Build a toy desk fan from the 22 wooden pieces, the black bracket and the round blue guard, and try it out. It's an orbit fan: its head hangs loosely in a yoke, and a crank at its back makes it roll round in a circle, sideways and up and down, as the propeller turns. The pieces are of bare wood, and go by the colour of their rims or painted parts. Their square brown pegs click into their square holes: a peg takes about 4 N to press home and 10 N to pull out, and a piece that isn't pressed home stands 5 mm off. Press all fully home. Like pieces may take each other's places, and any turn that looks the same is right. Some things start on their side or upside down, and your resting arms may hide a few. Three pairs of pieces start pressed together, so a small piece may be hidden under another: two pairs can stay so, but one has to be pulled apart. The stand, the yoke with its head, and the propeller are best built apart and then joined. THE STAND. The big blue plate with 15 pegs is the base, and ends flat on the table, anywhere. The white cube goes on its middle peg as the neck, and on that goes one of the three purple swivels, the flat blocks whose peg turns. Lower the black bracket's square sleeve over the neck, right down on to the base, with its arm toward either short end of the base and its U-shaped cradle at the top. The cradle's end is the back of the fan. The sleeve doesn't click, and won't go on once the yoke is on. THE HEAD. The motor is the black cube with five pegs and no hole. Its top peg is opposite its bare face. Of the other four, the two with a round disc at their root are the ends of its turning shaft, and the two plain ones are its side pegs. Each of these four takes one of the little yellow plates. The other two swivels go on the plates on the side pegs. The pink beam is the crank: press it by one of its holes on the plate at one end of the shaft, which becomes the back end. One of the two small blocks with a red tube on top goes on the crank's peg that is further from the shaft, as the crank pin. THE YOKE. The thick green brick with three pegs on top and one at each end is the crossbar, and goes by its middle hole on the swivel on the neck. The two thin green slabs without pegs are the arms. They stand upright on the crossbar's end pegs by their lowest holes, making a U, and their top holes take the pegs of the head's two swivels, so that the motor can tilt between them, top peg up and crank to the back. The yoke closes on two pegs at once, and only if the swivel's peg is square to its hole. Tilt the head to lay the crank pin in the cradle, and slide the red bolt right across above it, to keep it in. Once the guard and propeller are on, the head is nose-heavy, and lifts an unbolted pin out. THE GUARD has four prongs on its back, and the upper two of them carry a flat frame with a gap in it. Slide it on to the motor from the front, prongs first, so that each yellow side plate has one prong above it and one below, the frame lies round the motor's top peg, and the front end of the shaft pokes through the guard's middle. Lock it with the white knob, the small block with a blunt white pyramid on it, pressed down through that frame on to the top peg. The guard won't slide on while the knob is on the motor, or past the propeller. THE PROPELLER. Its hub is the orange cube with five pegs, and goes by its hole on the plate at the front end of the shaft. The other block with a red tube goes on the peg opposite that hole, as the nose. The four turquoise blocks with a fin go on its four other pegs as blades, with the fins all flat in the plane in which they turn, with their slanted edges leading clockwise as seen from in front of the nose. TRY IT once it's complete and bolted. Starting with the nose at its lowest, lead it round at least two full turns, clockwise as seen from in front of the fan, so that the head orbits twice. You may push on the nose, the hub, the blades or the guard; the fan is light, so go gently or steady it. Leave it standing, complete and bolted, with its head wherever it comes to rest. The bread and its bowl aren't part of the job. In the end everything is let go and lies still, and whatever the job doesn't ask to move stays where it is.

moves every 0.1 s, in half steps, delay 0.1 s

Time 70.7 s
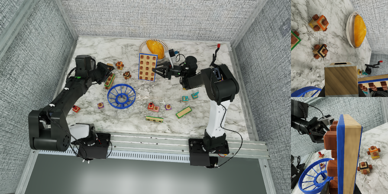C563 R514676386400500505505534594027 L459674380558552562543415531031

L679454422472542414490
L678454429469546418490
L668474465472538438490
L656490496479528453490
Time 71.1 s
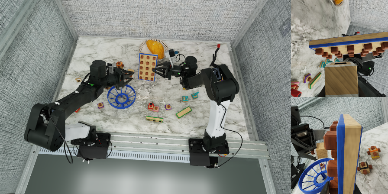C563 R514676386400500505505534594027 L488674371586534538518410539031

L600488524492512468490
L551466541504502476490
L514450535513496481490
L505454522513498487490
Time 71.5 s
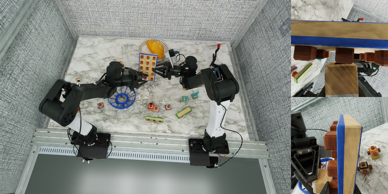C563 R514676386400500505505534594027 L500677375591527531511412545031

L503470508509500491490
L502476504508500494490
L502478504508500494490
L502476502508500494490
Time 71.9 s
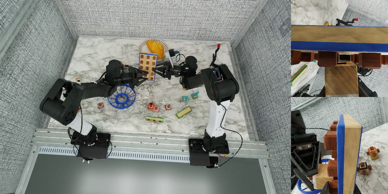C563 R514676386400500506505533594027 L500676375591526531510411545031

L502478502508500495490
L500482502506500496490
L500490500
L500496498
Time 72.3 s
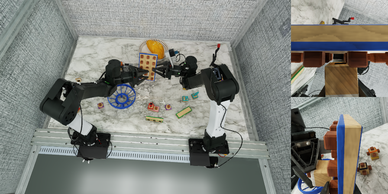C563 R514676386400500505505533594027 L501674376592523532508409542031

hold
hold
L502488496504502498490
L503478492508504495490
L504480494508502495490
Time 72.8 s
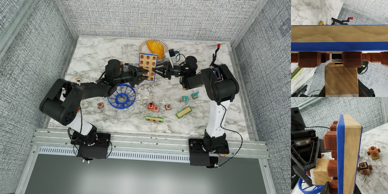C563 R514676386400500505505533594027 L501673376592522532507409541031

L504488494506502496490
L502498500
L500504504
L500508504
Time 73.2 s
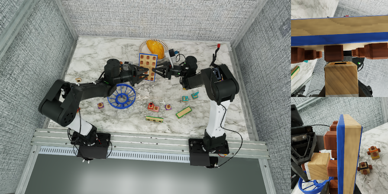C563 R514676386400500505505534594027 L501670376593518533505407538031

L500512506
L502512504
L502514504
L502516502
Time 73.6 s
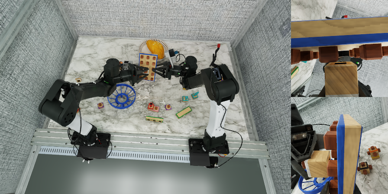C563 R514676386400500505505534594027 L501669377593518533505407537031

L502516502
L502514502
L500508500
hold
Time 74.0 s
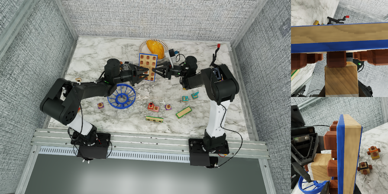C563 R514676386400500505505534594027 L501671377593519532505408538031

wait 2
L504502494
L505500488
L507500484500500502490
L507502484
L503502486
L501502488
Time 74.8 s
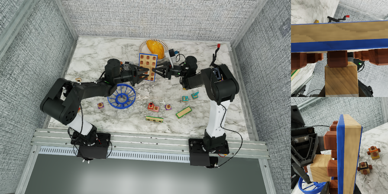C563 R514676386400500505505534594027 L501671377593519532505408538031

L498502494
L496504498
L496504500
L500504498
L500504498
L500504498
L500504498
L500504498
L500504498
L500504498
L500504498
L500504498
L500504498
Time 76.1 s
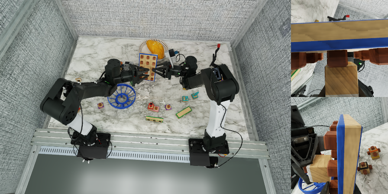C563 R514676386400500505505534594027 L502671377593519532506408538031

L500504498
hold
hold
hold
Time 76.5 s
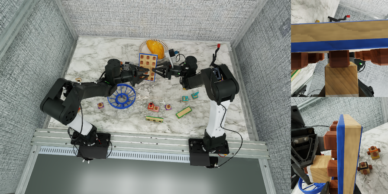C563 R514676386400500505505534594027 L501671377593519532506408538031

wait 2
L500502500498500498490
hold
L500502502
L506502500
L510502497498502498490
L504504500
L498504504
L496504506
L498502504
L502498502
L506496502
L506498502
L506500502
L504500502
L504500504
L504498504
L504498504
L504498504
L504496504
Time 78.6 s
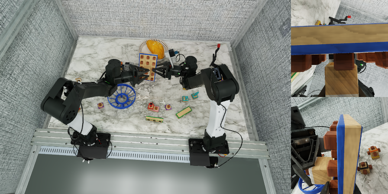C563 R514676386400500505505534594027 L502672377593520532506408539031

L502496502
L502496502
L502496502
L502496502
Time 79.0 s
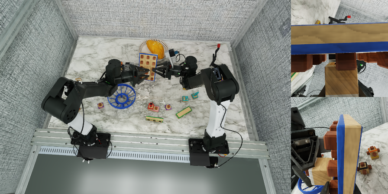C563 R514676386400500506505534594027 L502672377593519532506408539031

L500496502
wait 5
L498496494500500504490
L493494490498498506490
L493494490498498506490
L494492492
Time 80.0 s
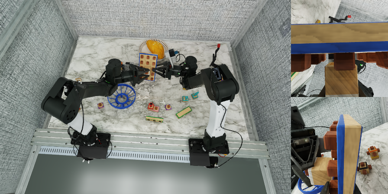C563 R514676386400500505505534594027 L502672377593520531506409540031

L494496498
L494500504502496504490
L495500508
L497500510
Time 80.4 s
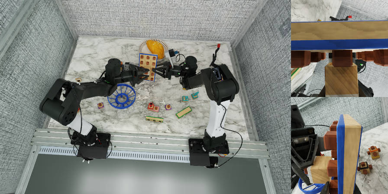C563 R514676386400500505505534594027 L502672376592521532507409541031

L497500508
L498504506
L500508502
L504508500
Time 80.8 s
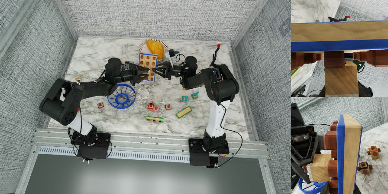C563 R514676386400500505505534594027 L502671377593521532507408540031

L500508502
L494510506
L492508506
L492506506
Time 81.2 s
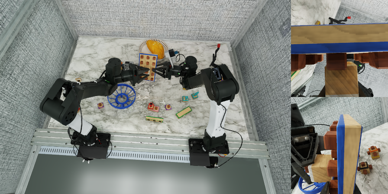C563 R514676386400500505505534594027 L502671377592521532507409540031

L498504504
L502502502
L502504502
L502508502
L500510502
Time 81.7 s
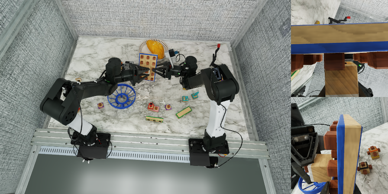C563 R514676386400500505505534594027 L502671377592521532507408540031

L498508504
L498508504
L498506504
L498506504
L498506502
L498506502
L498504502
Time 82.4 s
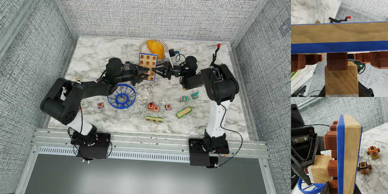C563 R514676386400500505505534594027 L502671377592521532507408539031

L498504502
L498504502
L498504500
L498504500
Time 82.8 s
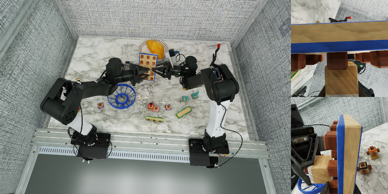C563 R514676386400500506505534594027 L502671377592521532507408539031

hold
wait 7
L494500494498502498490
L485498491498500496490
L485498491
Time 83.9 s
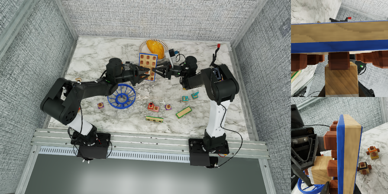C563 R514676386400500506505534594027 L502672377592522532508408539031

L488496493
L490488501
L492486503
L492486506
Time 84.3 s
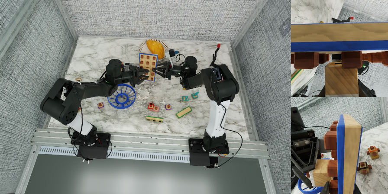C563 R514676386400500506505534594027 L502673376592523532508409541031

L493488508
L493488510
L493488510
L499488508
L502488506
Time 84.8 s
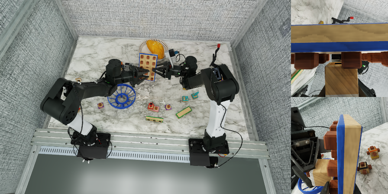C563 R514676386400500506505534594027 L501673376592522532508409541031

L499490508
L495492510
L493490510
L493488510
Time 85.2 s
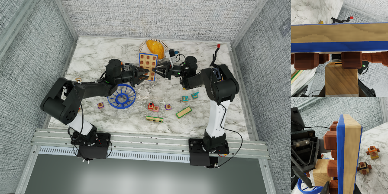C563 R514676386400500506505534594027 L502673377592522531508409540031

L495488508
L499486508
L501488508
L501490508
L501490508
L501490508
L501490508
L501490508
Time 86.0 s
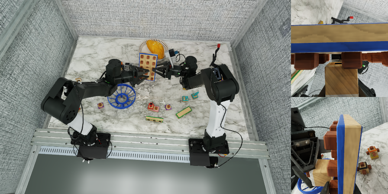C563 R514676386400500506506534594027 L502673377592522531508409541031

L501490508
L501490508
L500490506
L500490506
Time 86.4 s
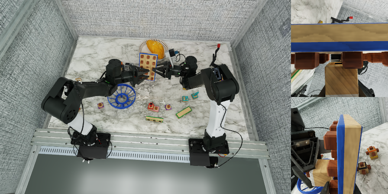C563 R514676386400500506506534594027 L502673377592521531507409541031

L500492506
L500494504
L498496502
hold
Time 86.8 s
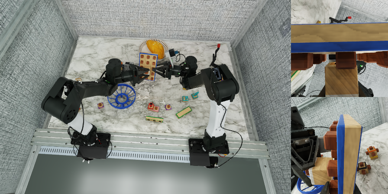C563 R514676386400500506506534594027 L502672377593520532506409540031

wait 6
L498494496500502500490
L495490490
L495490490
L495490492
L496494496
R503500508 L494494498
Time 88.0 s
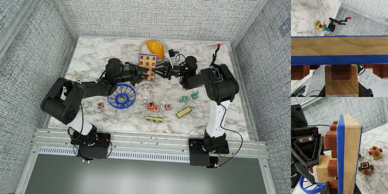C563 R513676385400500503503533594027 L501672377592521532506409541031

R503500508 L496496502
R503500508 L496496506
R503500508 L498496506
R503502508 L498498506
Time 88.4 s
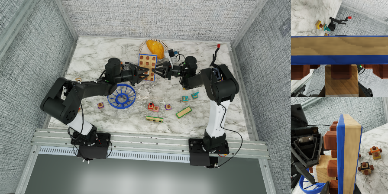C563 R513676385400500504504533594027 L501672378593521531506409541031

R502502506 L502498502
R502500504 L506498500
R502502504 L502500500
R502502502 L498500502
L496500502
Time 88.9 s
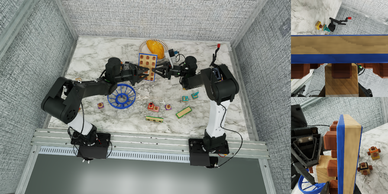C563 R513676385400500505505533594027 L501672378593521532506409541031

L494498502
L498496502
L504494500
L504496500
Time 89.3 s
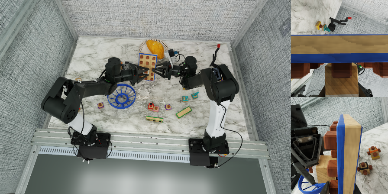C563 R513676386400500506505534594027 L501672378593521532506409542031

L504498500
L504498500
L504498500
L504498500
L504498500
L504498500
L504498500
L504496498
L504496498
L504496498
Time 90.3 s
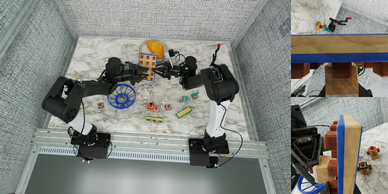C563 R513676386400500506506534594027 L501672379593521532506409541031

L502496498
L502496498
L502496498
L502496498
L502496498
L502496498
L502496498
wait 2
L502498498
L502500498504500498490
L500502504
